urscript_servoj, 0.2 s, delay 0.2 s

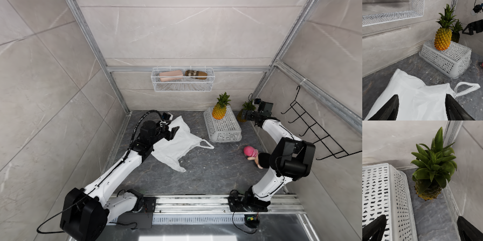R joints -15 107 83 -12 0 -5, 523 -446 194, 78 -21 -60, -21 -98 6, 92. L joints -22 70 48 4 17 5, 357 106 276, 73 -62 -28, -64 -77 1, 59. Camera -50 64 802, 65 0 -76, 0 -100 0
servoj([-0.2649, 1.8643, 1.4422, -0.2099, -0.0001, -0.0873]) # right
rq_move(2) # right
servoj([-0.3762, 1.2238, 0.8452, 0.0782, 0.2985, 0.0888]) # left
rq_move(93) # left

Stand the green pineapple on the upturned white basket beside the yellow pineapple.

servoj([-0.2966, 1.9369, 1.5045, -0.0879, -0.0004, -0.0837]) # right
rq_move(1) # right
rq_move(92) # left
